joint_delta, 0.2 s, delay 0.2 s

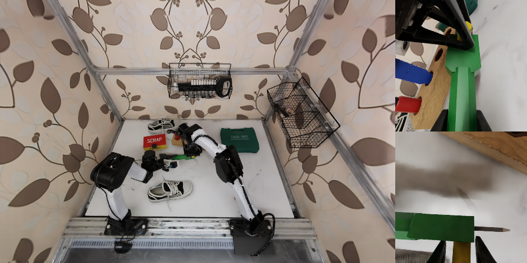R joints 38 135 121 -74 1 27, 369 -13 77, 4 3 -100, 19 -98 -2, 34. L joints -18 110 31 53 32 66, 363 92 58, 56 -75 -36, -67 -15 -72, 28. Camera -123 -57 912, 63 1 -77, 1 -100 -1

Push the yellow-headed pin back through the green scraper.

R504471556414500506502 L500501500492499499472
